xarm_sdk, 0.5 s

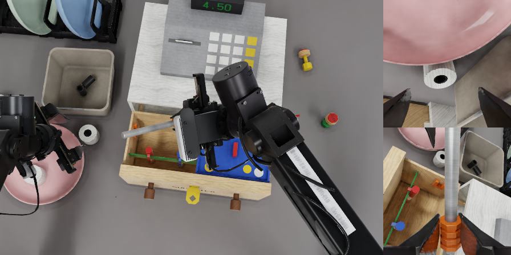R 363 32 230, 15 67 -72, 90 21 39, 20. L 365 276 74, 36 -27 -89, 80 58 15, 68. Camera 160 5 907, 28 0 -96, 6 -100 2
right.set_servo_cartesian([363.2, 31.7, 230.1, 151.7, -34.8, 120.5])
right.set_gripper_position(197)
left.set_servo_cartesian([364.9, 276.4, 74.3, 170.7, 25.0, 121.6])
left.set_gripper_position(677)

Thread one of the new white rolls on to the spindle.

right.set_servo_cartesian([363.3, 31.5, 230.2, 151.7, -34.8, 120.4])
right.set_gripper_position(0)
left.set_servo_cartesian([360.5, 273.4, 63.3, 177.1, 29.0, 137.0])
left.set_gripper_position(682)
